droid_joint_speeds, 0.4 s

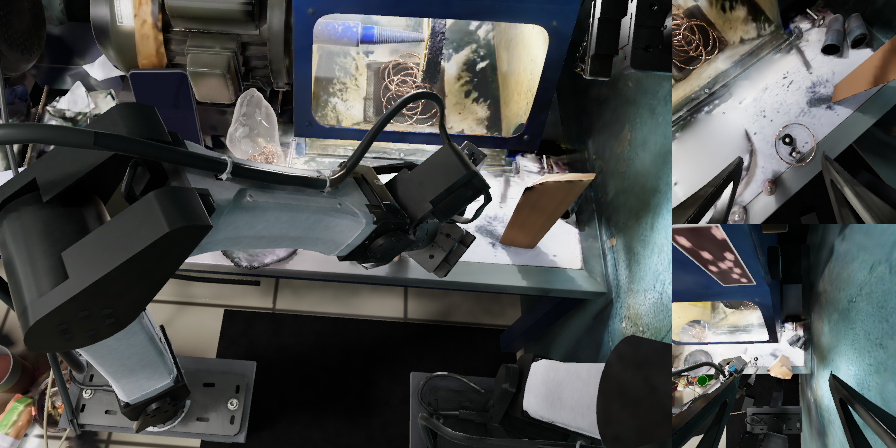R joints -13 78 100 -84 -6 -10, 279 -256 323, 49 0 -87, -2 -100 -1, 92. L joints -57 98 52 -12 -10 -15, 239 -110 57, 44 -35 -83, -63 -78 -1, 78. Camera -85 -8 680, 46 3 -89, 7 -100 0

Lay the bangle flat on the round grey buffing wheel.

[0.00, 0.00, 0.00, 0.00, 0.00, 0.00, 0.00, 0.00, 0.01, 0.00, 0.02, 0.00, 0.00, 0.15]
